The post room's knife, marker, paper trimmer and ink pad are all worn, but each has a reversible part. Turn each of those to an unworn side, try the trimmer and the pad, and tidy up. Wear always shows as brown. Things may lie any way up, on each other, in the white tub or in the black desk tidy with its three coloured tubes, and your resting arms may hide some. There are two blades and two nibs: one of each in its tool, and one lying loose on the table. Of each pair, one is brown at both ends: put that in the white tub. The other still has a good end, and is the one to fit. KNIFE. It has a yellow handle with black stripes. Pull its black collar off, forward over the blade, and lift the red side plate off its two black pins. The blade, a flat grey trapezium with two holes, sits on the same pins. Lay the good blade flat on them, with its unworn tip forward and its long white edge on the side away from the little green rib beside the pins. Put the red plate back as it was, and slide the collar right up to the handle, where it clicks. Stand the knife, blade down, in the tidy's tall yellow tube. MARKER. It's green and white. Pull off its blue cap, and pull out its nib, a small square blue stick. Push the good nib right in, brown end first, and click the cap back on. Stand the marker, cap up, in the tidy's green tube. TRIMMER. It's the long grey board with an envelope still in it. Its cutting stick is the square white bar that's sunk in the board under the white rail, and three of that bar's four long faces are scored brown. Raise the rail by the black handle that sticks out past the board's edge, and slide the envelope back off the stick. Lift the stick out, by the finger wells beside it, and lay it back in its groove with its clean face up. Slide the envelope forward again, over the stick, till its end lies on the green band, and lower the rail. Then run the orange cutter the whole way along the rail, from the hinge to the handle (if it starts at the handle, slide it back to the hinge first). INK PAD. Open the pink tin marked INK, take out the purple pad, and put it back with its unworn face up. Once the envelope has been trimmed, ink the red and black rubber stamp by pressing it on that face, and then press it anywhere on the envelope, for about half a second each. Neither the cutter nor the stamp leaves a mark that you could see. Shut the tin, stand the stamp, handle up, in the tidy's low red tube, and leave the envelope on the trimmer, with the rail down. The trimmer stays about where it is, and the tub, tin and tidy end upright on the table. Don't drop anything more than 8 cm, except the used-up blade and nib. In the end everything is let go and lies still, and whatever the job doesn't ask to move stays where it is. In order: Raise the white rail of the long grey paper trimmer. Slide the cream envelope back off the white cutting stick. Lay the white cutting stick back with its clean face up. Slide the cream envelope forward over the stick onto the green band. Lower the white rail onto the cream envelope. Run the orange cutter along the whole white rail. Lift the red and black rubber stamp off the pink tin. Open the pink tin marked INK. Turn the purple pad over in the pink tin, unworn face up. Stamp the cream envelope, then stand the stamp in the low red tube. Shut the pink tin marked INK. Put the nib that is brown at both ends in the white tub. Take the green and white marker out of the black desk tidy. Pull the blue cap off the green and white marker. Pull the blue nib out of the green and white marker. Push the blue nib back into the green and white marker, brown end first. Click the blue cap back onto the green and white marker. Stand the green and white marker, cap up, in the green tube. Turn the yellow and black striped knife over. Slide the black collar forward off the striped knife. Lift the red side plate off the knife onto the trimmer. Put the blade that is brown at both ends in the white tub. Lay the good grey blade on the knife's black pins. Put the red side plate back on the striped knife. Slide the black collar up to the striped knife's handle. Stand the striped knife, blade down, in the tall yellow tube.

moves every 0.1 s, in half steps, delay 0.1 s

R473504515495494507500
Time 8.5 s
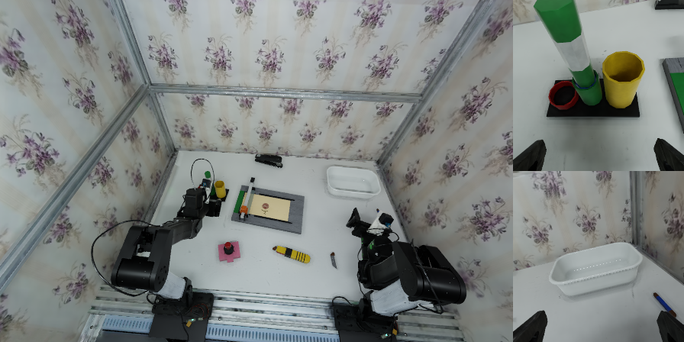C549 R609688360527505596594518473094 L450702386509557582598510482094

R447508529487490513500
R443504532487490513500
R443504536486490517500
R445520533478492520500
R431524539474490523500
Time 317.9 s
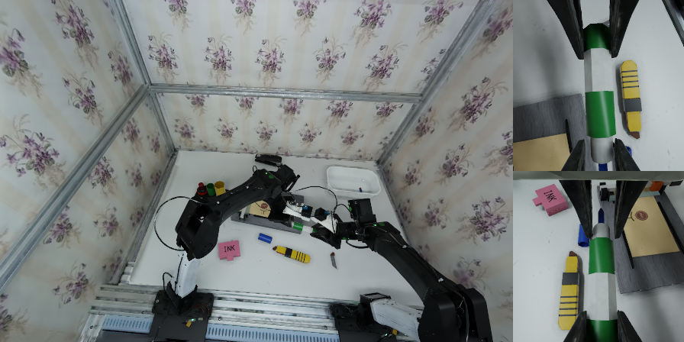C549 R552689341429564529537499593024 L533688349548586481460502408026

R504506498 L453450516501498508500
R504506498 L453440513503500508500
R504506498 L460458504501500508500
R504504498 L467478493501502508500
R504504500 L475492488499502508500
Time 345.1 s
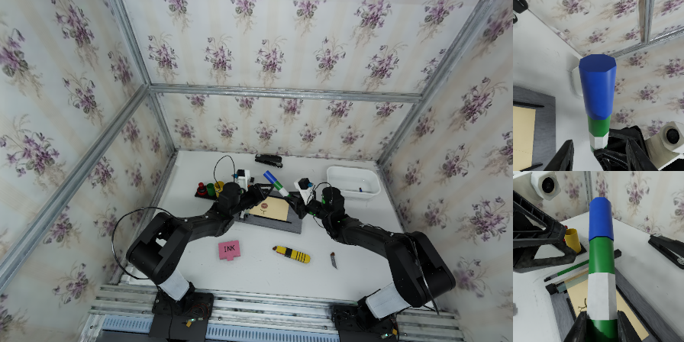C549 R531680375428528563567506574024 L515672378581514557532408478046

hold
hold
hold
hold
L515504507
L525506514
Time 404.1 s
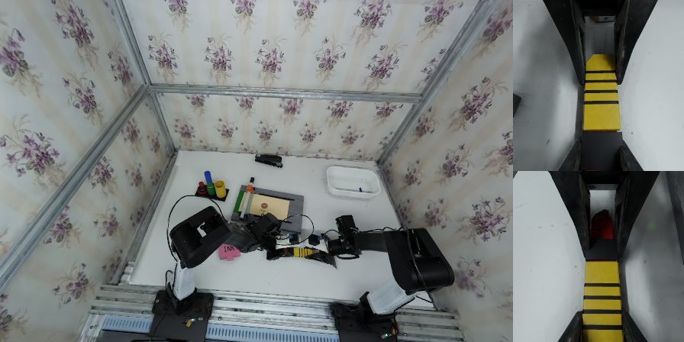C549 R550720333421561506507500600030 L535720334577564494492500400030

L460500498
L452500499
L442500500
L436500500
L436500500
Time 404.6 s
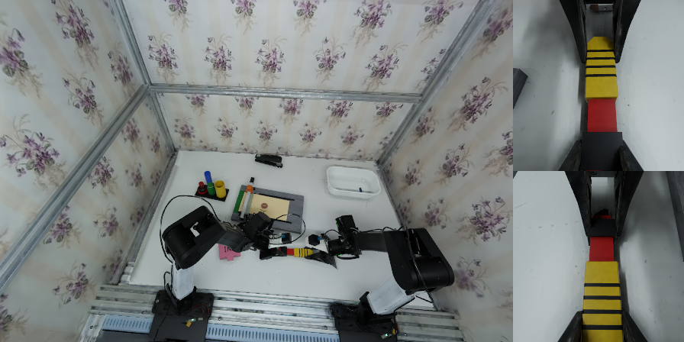C549 R550720332421561506507500600030 L528720334577563493492499400030

L454500500
L458500500
L460500500
L458500502
L468500503
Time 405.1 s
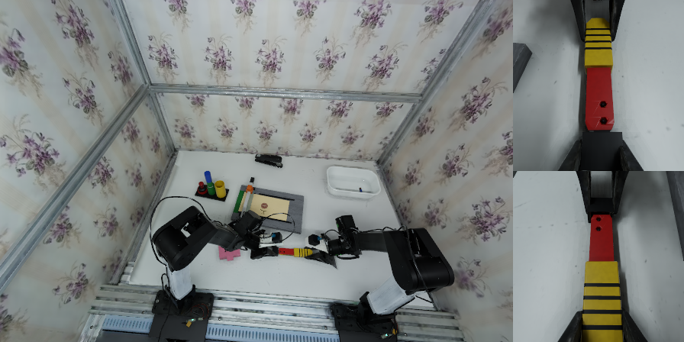C549 R550720332421561506507500600030 L520720334577563492492498400030

L474500502506500501500
L476500500506500501500
L472500503506498501500
L472500505506498501500
L472500505506498501500
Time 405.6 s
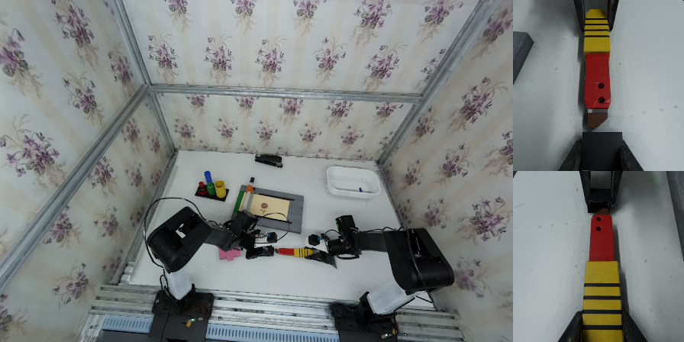C549 R550720332421561506507500600030 L516720334577564492491498400030

L476500504
L482500504
L488500503
L490500503
L490500503
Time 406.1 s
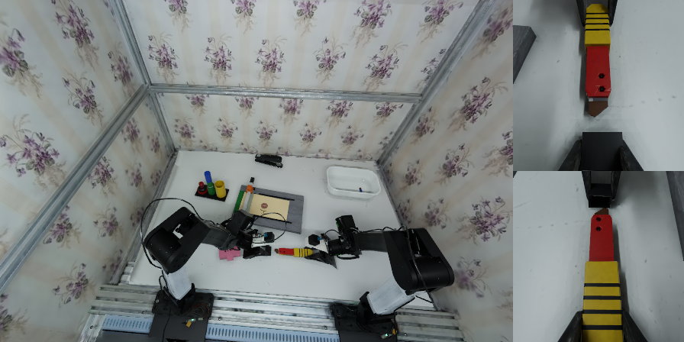C549 R550720332421561506507500600030 L513720335577564492491498400030

L490500503
L492500503
L496500504
L499500506
L499500506
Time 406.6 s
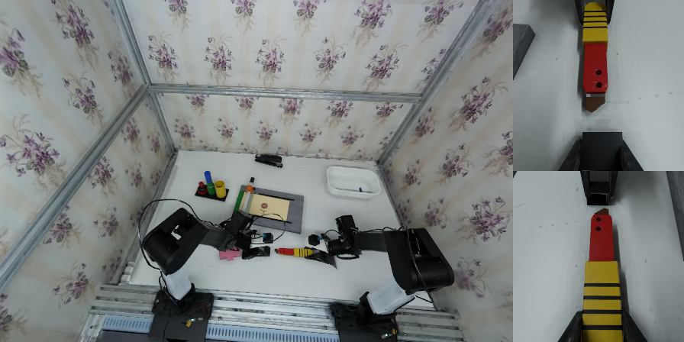C549 R550720332421561506507500600030 L512720334577564493491499400030

L499500506
L500500504
L500500504
hold
hold
hold
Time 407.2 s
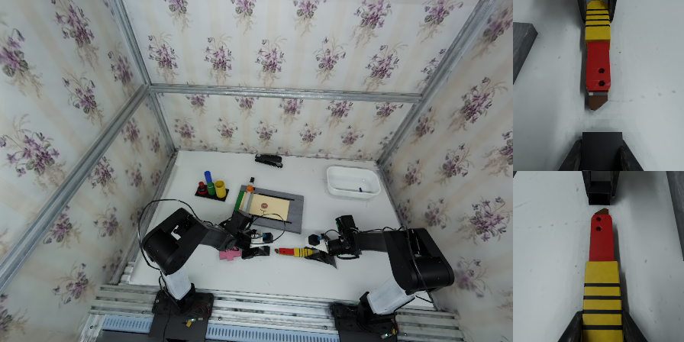C549 R550720332421561506507500600030 L512720335576564494492500400030

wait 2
R502500500500500498520 L500500500500500500519
R502500500500500498520 L500500500500500500519
R500498498500500500514 L500500500500500500512
R497498490
R497498490
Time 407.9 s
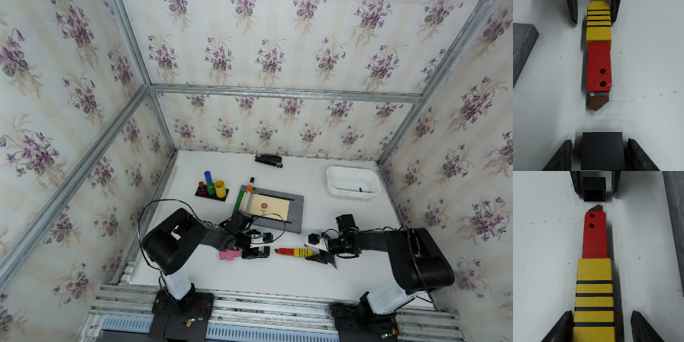C549 R551720334422563508509499600049 L512720335577564494492501400048

R497498488
R499486488 L500488500
R499472488 L498476500
R511454487 L488458499
R517434490499496508500 L476448500
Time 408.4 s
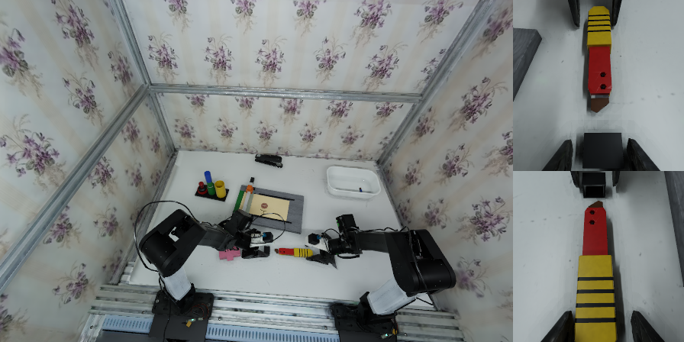C549 R552720333425566507509500600049 L512717335577564495492502400048

R518418494501496514500 L468444501
R514402501506494520500 L466444499494502503500
R496414500508492523500 L477466490490506503500
R484432500508492525500 L489484485490506503500
R476446498506492526500 L498498482488508501500
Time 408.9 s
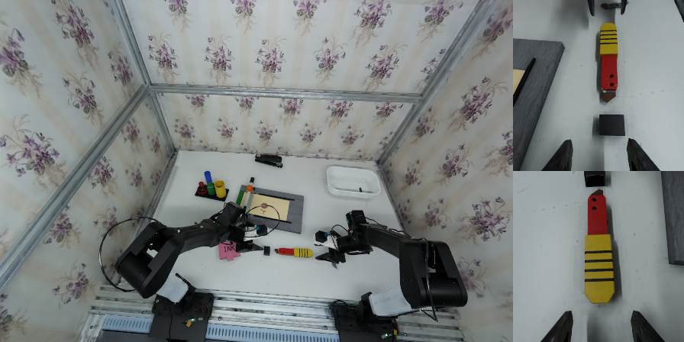C549 R560714332430571506510502599049 L507707338577564499495505400048

R473448507508494525500 L501498486492506501500
R473448513511496527500 L505496489494506499500
R473448517513496527500 L505494493494504499500
R473450517513498527500 L506494495496504496500
R473456511510498525500 L506496497
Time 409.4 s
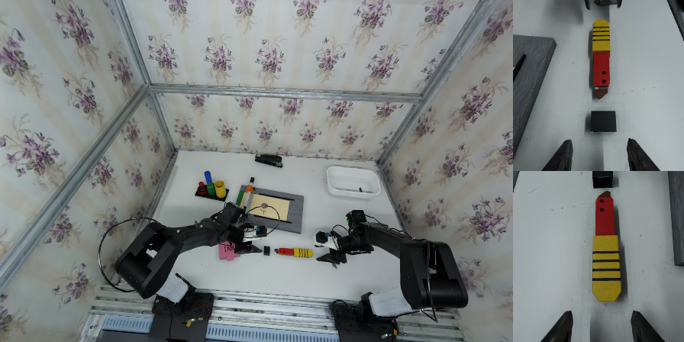C549 R560713331430571504508503600049 L506707336576565496493502400048

R476466506506498524500
R480474504502500522500
R482480502502500518500
R488486501501500512500
R492492501501500508500
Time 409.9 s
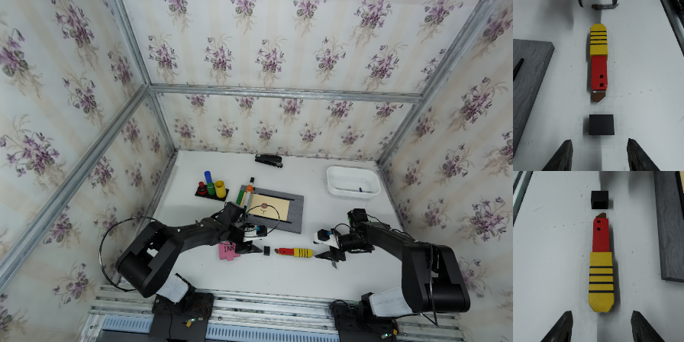C549 R557708332424565506508500600049 L507707335577564494492500400048

R496496500
hold
hold
hold
hold
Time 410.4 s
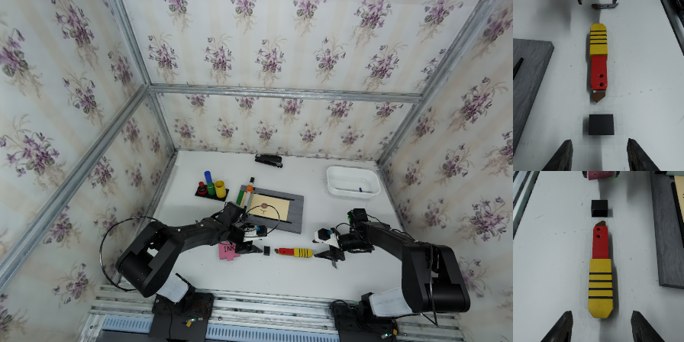C549 R556707332422562506507499600049 L506707335577564494492500400048

hold
R500504498
R500504498
R500504498
R502504498
R502504496
R502504496 L526498500501498514500
R500504496 L552498497502498526500
L568500496503498536500
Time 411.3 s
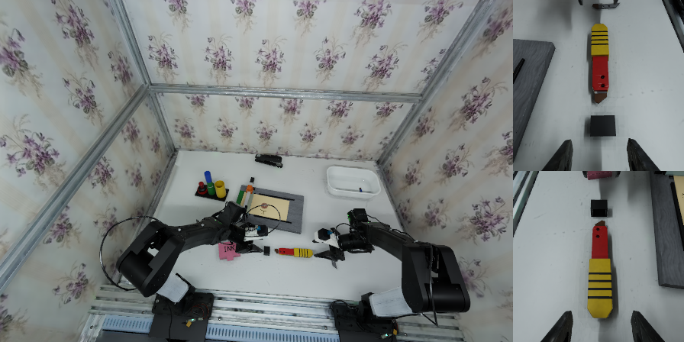C549 R556707332422562506508499600049 L509706336576565494491501400048

L554508497500492538500
L530520499498486540500
L508526501497484534500
L502524500497486530489
L502520500498488526489
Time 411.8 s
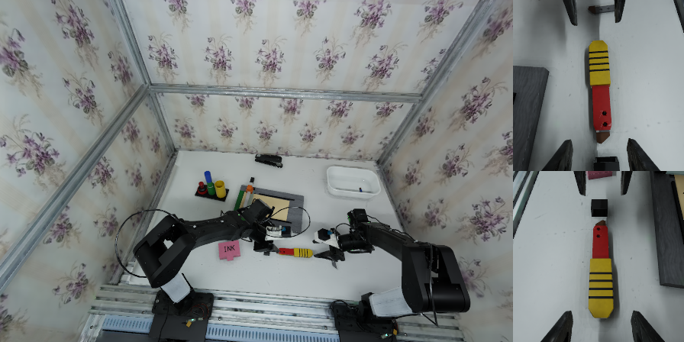C549 R556708332422562506508500600049 L522705335565576494489502401046

L506516499498490524494
L506512499500492522500
L504512498500492520500
L502512498500492518500
L502512498500494518500
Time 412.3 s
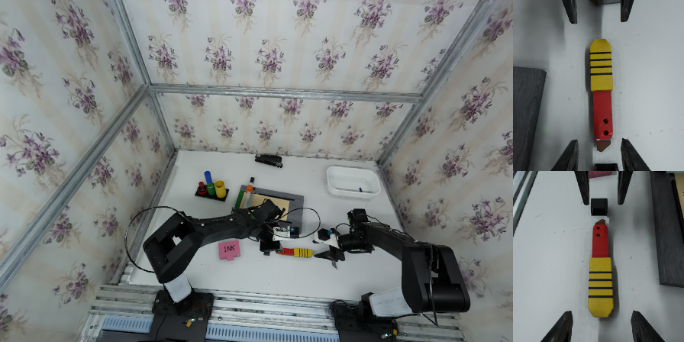C549 R556708332422562506508500600049 L526705335557582496490502400038

L500512498500494516500
L496512500499494514500
L490512499499494512500
L488510499499494510500
L490510499499496508500
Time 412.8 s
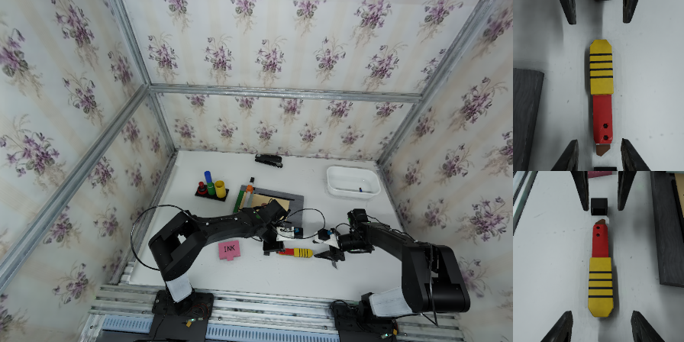C549 R557708332422562506508500600049 L527706335553585496491501400038

L492508499501496508500
L494506499501496506500
L496504500
hold
hold
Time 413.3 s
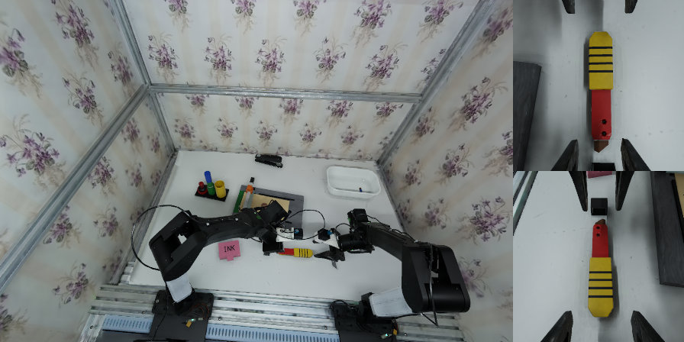C549 R557708332422562506508500600049 L526707334550586497493501400038

hold
hold
L508520499
L516540496
L520552496
L518552496
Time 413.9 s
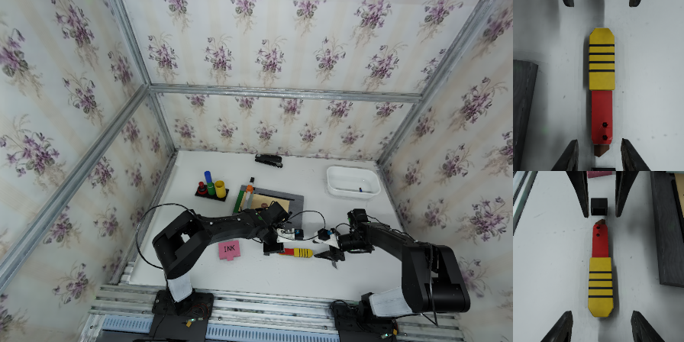C549 R557708332422562506508499600049 L527710334549587497493500400038

L510542497
L504534500
L502522500
L500514498
L498510498
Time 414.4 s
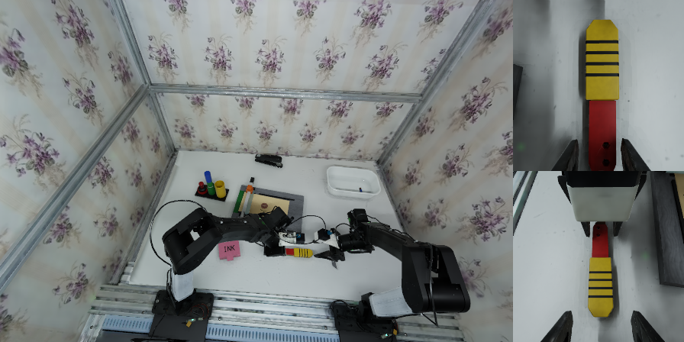C549 R557708332422562506508499600049 L529716334550587497493500400038

L496510496
L495512494
L493512495
L495510494500500500495
L498504496500500500495
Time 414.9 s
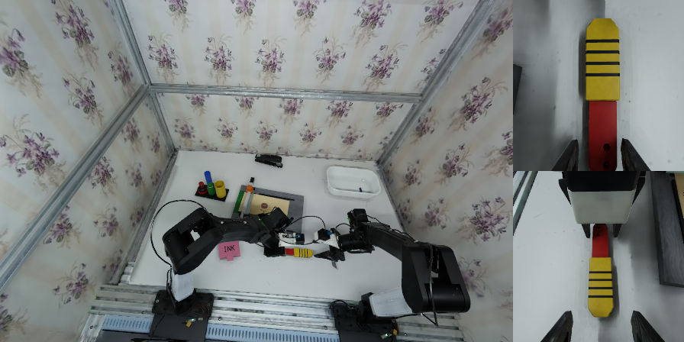C549 R557708332422562506508499600049 L529717334550586497494501400037

L502500500500500500495
L502500500500500500495
L500500500500500500495
L500500502500500500495
L500500500500500500495
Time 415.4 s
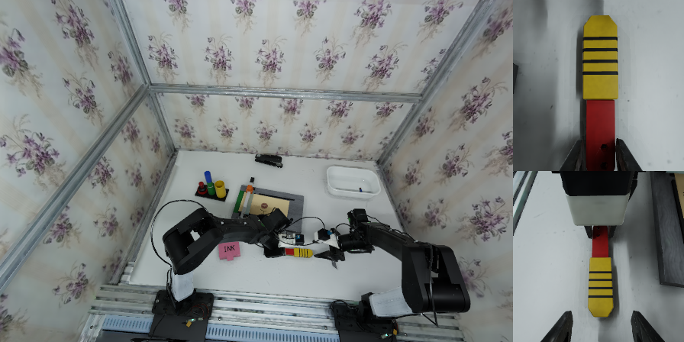C549 R557708332422562506508499600049 L529718334550586497493501400028

L500500500500500500495
L500500500500500500495
L500500500500500500495
L500500500500500500495
L500500500500500500495
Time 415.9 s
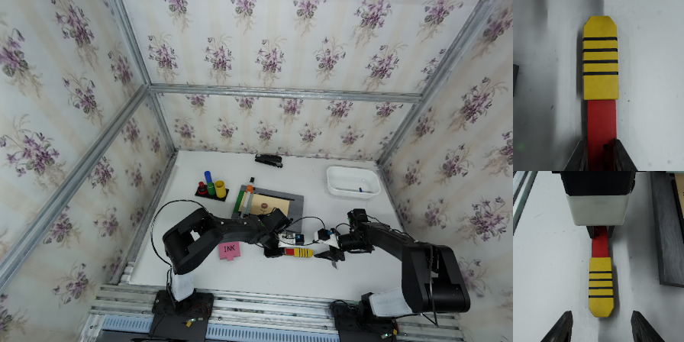C549 R557708332422562506508499600049 L529718334550586497493501400023

L500492500500500500508
L500486500
L500478500
L500470500
L500456500
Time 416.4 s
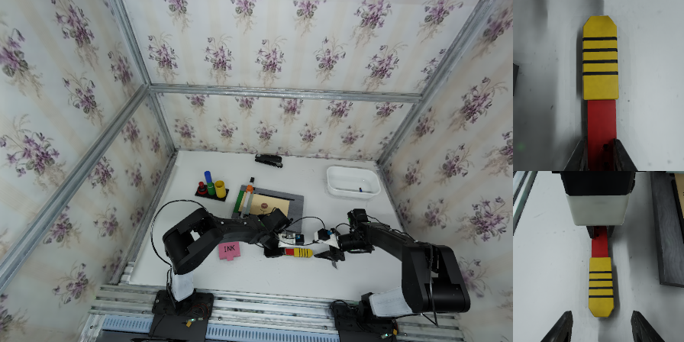C549 R557708332422562506508499600049 L529718334550587497493501400023

L500442500
L502442502
L504450504
L502464502
L502472502
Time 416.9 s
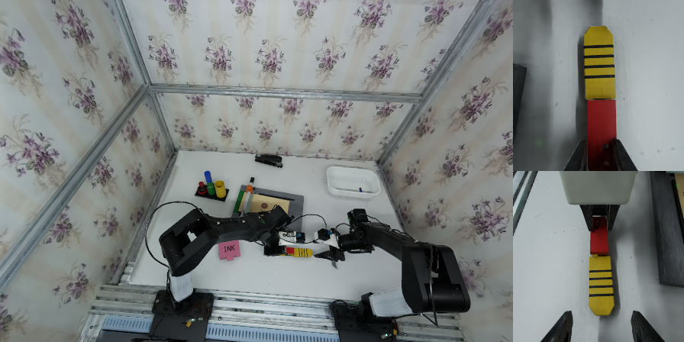C549 R557708332422562506508499600049 L529714334549587496493500400023

L502472502
L504472504
L507474505
L507480505
L502490502
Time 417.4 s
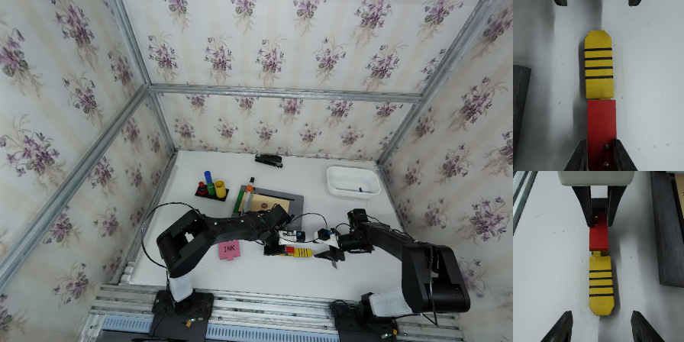C549 R557708332422562506508499600050 L529711334550587497493500400023

hold
hold
hold
hold
L497508528500500500490
L493516557
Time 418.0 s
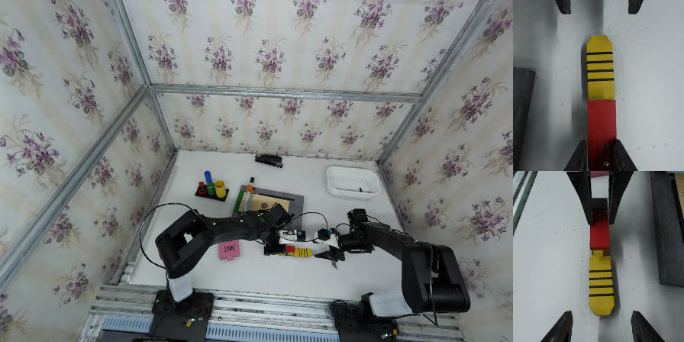C549 R557708332422562506508499600050 L529710334550586497493501400024

L494518563
L493532571
L490540565494506503490
L493538553494508503490
L493530531494508501490
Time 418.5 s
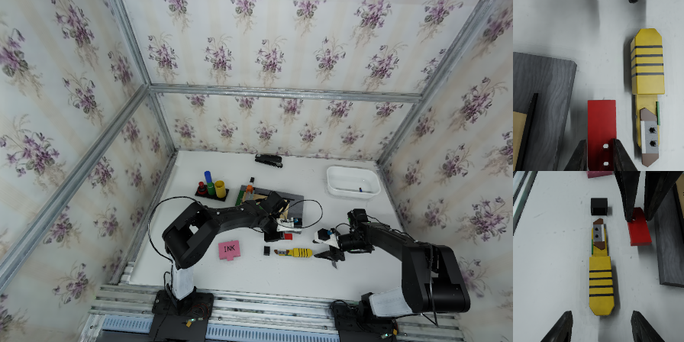C549 R557708332422562506508499600050 L528711348551586501497503400023

L496522502494508501490
L501532490494508501490
L501544490494508501490
L501550492494506503490
L499554492494506503490
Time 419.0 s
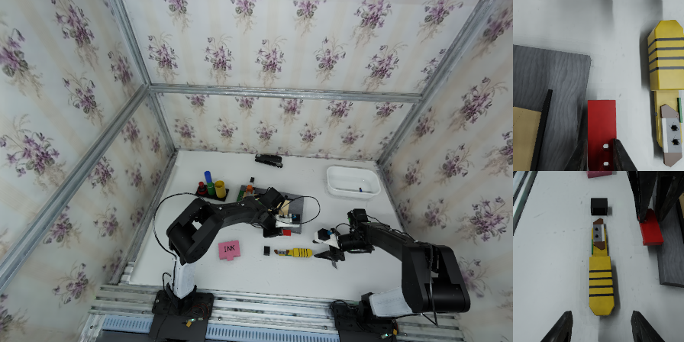C549 R557708332422562506508499600050 L527713352551586500496503400023

L497550490494504501490
L497548488494504501490
L497542488494504501490
L497536490494504501490
L497534490494504501515
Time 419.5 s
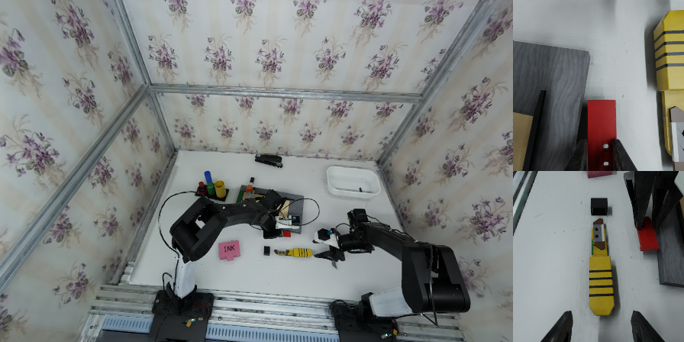C549 R557708332422562506508499600050 L528716352551586500495503400023

L497532488494504503515
L495534486494504503511
L495534486492504503500
L495530486494504503500
L497518492
